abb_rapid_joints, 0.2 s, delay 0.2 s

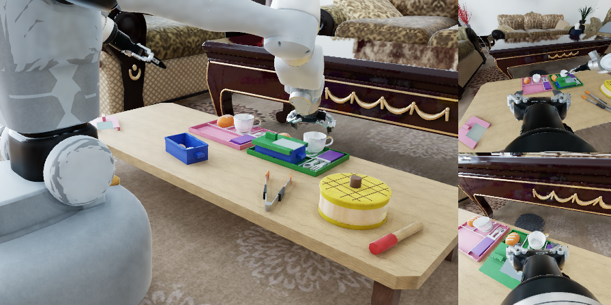R joints 15 56 -71 60 92 -16 4, 744 -202 276, 66 25 -71, 35 -94 -1, 99. L joints 34 -11 13 -142 -93 20 -53, 451 182 473, 80 -18 -58, -22 -98 0, 100. Camera -434 -880 733, 70 61 -37, 66 -75 1
T_ROB_R: MoveAbsJ [15.5,56.1,-71.0,59.8,91.6,-15.8,4.4], vmax, fine, tool0;
T_ROB_R: g_MoveTo 99.2;
T_ROB_L: MoveAbsJ [34.1,-11.1,12.9,-141.8,-93.5,19.7,-53.3], vmax, fine, tool0;
T_ROB_L: g_MoveTo 99.5;

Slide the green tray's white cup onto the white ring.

T_ROB_R: MoveAbsJ [13.2,64.0,-71.6,46.6,90.7,-14.5,-0.6], vmax, fine, tool0;
T_ROB_L: g_MoveTo 100.4;
